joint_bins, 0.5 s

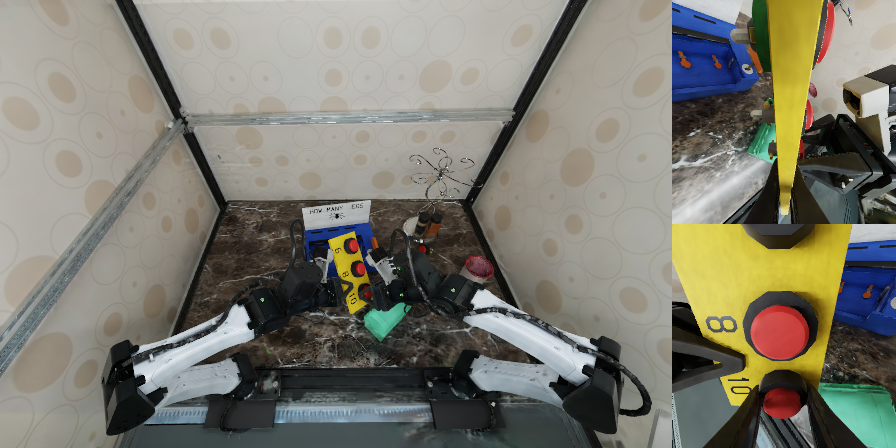R joints 48 62 51 -33 -13 22, 188 -41 216, 31 68 -67, 60 -68 -42, 44. L joints -56 60 47 -17 2 -51, 192 14 243, 47 -73 -50, -31 -67 68, 8. Camera -135 40 883, 65 1 -76, 0 -100 -1

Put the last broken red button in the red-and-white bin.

119 111 139 99 121 122 84 128 128 127 130 128 128 0
